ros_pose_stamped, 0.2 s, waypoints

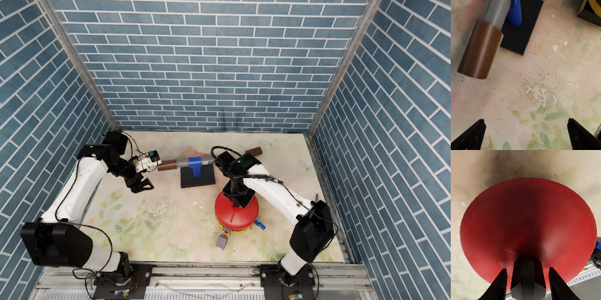R 226 -117 163, 1 0 -100, -56 -83 0, 44. L 300 237 204, 21 -37 -91, -86 -51 1, 86. Camera -108 -59 899, 63 -1 -78, 0 -100 2
right_pose: {position: {x: 0.2261, y: -0.1172, z: 0.1629}, orientation: {x: -0.957, y: 0.291, z: -0.003, w: 0.001}}
right_gripper: {position: 0.0439}
left_pose: {position: {x: 0.2999, y: 0.2368, z: 0.2041}, orientation: {x: 0.849, y: -0.483, z: 0.184, w: 0.110}}
left_gripper: {position: 0.0861}

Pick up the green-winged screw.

right_pose: {position: {x: 0.2278, y: -0.1202, z: 0.1888}, orientation: {x: -0.957, y: 0.290, z: -0.004, w: -0.001}}
right_gripper: {position: 0.0441}
left_pose: {position: {x: 0.2999, y: 0.2371, z: 0.2040}, orientation: {x: 0.849, y: -0.483, z: 0.184, w: 0.110}}
left_gripper: {position: 0.0865}
